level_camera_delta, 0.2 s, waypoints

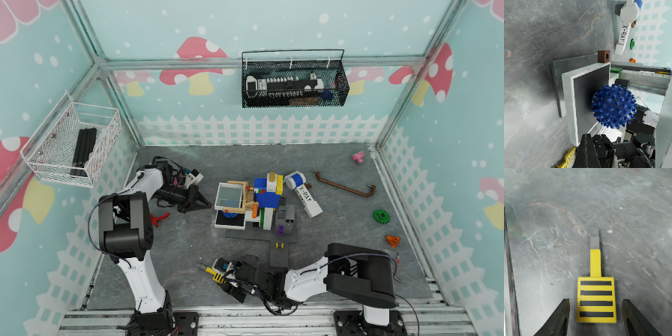R -86 863 251, -73 59 35, 42 -2 91, 52. L -152 772 465, 82 57 1, 57 -82 -10, 0. Camera 892, 0 77 63, 100 0 0

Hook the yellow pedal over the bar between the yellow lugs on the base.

R488509505500501501500 L500500500501501499500
